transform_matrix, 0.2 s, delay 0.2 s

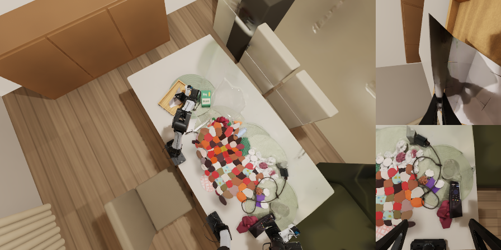R 277 -358 316, 46 -1 -89, 1 -100 1, 95. L 233 700 75, -38 80 -46, 32 -36 -88, 8. Camera 54 216 1313, 10 18 -98, 86 -51 0
right matrix: 0.887 0.008 0.462 0.277 0.012 -1.000 -0.005 -0.358 0.462 0.010 -0.887 0.316; gripper: 0.095
left matrix: 0.867 0.318 -0.384 0.233 0.485 -0.358 0.798 0.700 0.116 -0.878 -0.464 0.075; gripper: 0.008

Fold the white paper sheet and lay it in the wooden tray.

left matrix: 0.860 0.322 -0.395 0.243 0.498 -0.361 0.788 0.668 0.112 -0.875 -0.471 0.062; gripper: 0.000
